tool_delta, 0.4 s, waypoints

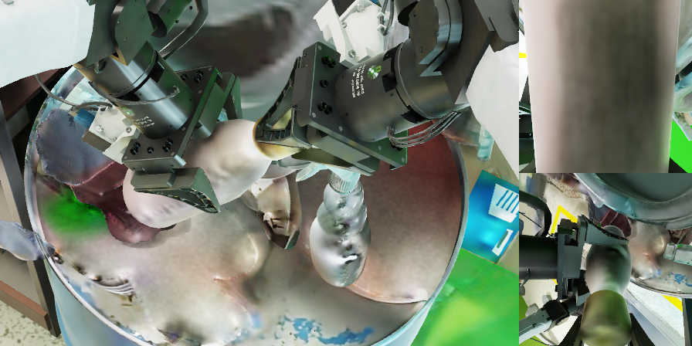R 68 487 385, -55 80 23, 83 56 5, 38. L 20 583 418, 59 81 -8, 29 -12 95, 75. Camera 784, 8 81 58, 100 -10 0

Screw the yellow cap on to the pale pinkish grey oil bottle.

R496512513495497552462 L500500501500500498460
